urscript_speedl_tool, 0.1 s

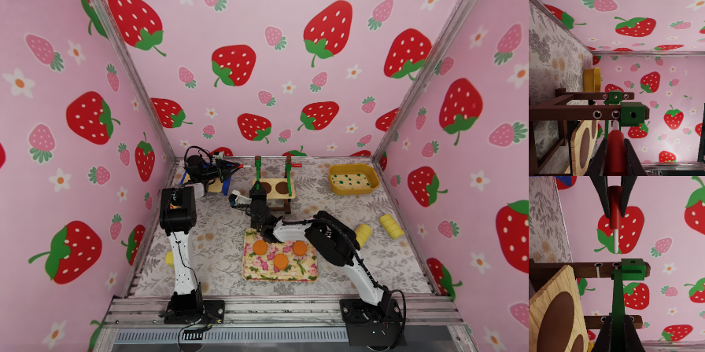R -29 720 552, -2 -1 100, 1 -100 -1, 12. L -127 722 655, 95 0 31, 0 -100 0, 16. Camera 893, 0 77 64, 100 0 0

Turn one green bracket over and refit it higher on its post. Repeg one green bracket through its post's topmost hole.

speedl(in_tool([0.000, 0.021, -0.001, 0.01, 0.03, 0.00]), a=5) # right
rq_move(255) # right
speedl(in_tool([0.000, 0.000, 0.000, 0.00, 0.00, 0.00]), a=5) # left
rq_move(255) # left
